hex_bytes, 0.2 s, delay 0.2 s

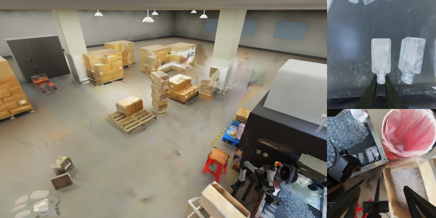R 1125 1768 973, 19 88 -43, -91 -1 -42, 92. L 1342 2058 1000, 27 93 -26, -75 4 -66, 17. Camera 2077, 0 54 84, 100 0 0

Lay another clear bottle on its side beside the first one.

8008008008008008000008017FF7F8800800800D7F
